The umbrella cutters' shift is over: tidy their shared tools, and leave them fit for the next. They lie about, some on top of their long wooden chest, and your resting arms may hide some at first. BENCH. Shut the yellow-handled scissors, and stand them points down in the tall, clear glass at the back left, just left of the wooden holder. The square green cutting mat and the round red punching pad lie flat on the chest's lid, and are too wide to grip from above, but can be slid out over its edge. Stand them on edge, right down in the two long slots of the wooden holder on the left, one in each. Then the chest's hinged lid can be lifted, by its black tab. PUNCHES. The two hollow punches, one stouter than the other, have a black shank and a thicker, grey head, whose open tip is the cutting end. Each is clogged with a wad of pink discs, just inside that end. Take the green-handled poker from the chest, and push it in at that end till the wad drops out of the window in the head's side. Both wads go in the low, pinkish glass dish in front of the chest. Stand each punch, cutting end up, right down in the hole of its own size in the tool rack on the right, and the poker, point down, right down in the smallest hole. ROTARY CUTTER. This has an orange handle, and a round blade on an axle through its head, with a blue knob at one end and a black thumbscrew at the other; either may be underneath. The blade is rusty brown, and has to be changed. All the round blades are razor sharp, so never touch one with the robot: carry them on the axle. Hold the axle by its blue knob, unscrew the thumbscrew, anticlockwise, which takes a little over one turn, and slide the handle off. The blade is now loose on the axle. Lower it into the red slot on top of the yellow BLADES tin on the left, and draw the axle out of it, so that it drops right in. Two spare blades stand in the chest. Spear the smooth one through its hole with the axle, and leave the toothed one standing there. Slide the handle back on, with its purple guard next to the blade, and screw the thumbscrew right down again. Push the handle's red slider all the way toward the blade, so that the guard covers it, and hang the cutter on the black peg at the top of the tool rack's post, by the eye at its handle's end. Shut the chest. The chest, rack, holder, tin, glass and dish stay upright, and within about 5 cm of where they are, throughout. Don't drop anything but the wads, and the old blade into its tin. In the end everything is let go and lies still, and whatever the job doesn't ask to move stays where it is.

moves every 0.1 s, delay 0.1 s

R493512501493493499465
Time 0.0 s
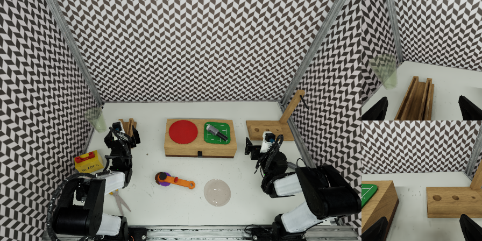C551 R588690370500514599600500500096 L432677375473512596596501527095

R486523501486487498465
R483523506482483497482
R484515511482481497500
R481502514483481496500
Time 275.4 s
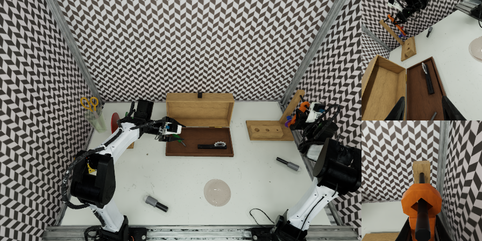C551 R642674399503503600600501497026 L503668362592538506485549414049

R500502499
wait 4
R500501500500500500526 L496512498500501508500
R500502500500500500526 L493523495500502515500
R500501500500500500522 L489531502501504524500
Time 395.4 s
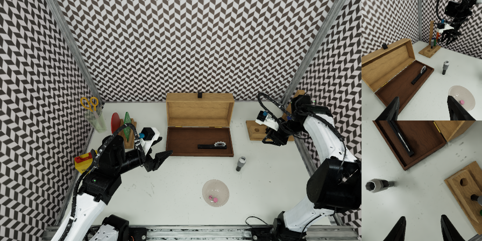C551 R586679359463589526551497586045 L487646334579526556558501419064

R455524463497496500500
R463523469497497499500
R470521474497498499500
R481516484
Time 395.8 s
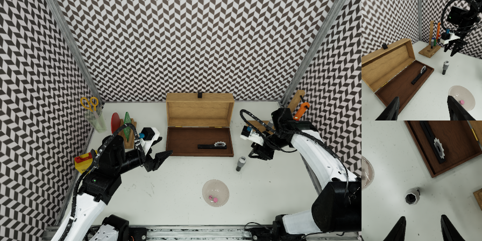C551 R572684347461590520544499590045 L487646334579526556558501419064

R489513489499500499500
R497509496
R501508498
R502508499
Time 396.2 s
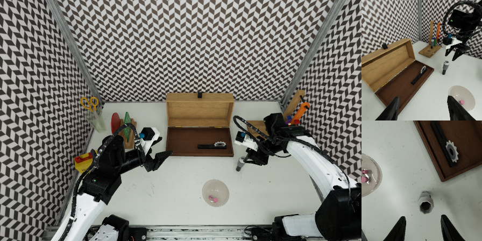C551 R568686343460590519542499591045 L487646334579526556558501419064

R502508499
R502508498
R502508498
R502506498
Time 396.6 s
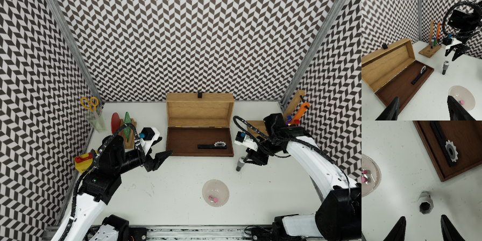C551 R568686343461590519543499591045 L487646334579526556558501419064

R501503500
hold
hold
hold
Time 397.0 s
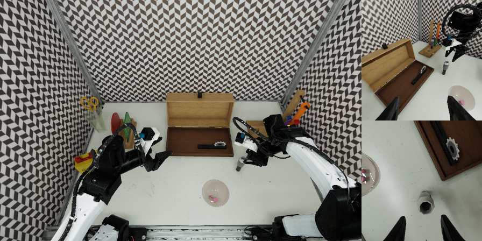C551 R568687343461590519543499590045 L487646334579526556558501419064

hold
hold
R499503505501500500517
R498505510503501500517
R498513510502501500509
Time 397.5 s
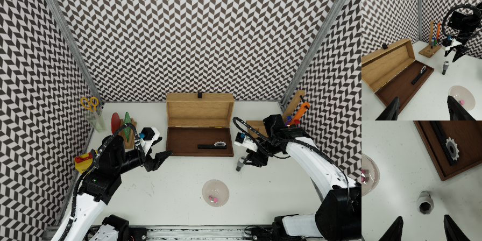C551 R568688344461590520543499590058 L487646334579526556558501419064

R497521509
R496524506
R496524506
R496521505499499500500
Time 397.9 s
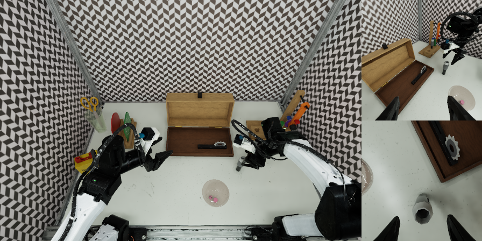C551 R568694345462590521544498590062 L487646334579526556558501419064

R496519505
R496516503498499500500
R497514501
R498509501
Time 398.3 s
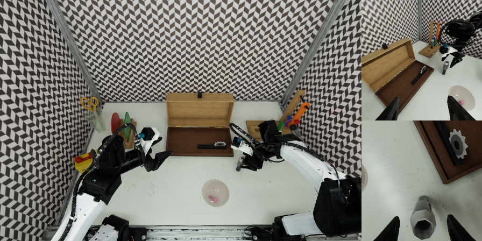C551 R567698345461590520543498590062 L487646334579526556558501419064

R498507501
R498505501
R498505500
R499505500
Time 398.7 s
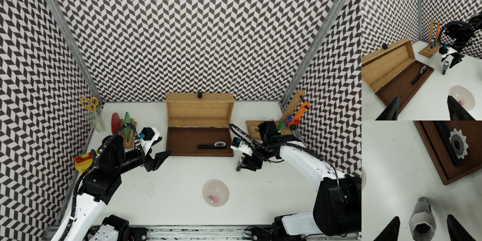C551 R567698345461590521543498590062 L487646334579526556558501419064

R499505500
R499505500
R499503500
hold
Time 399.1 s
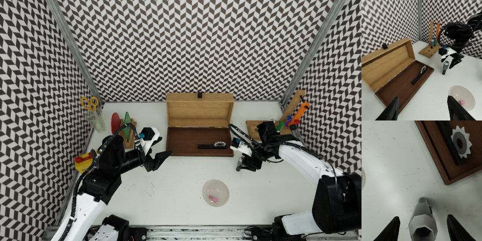C551 R567700345462590519543499590062 L487646334579526556558501419064

hold
hold
R500500500500500500460
R500500500500500500460
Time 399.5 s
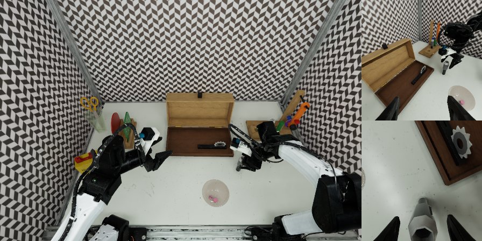C551 R567700345462590519543499590043 L487646334579526556558501419064

R500500500500500500460
R500500500500500500469
R500500500500500500469
R500500500500500500469
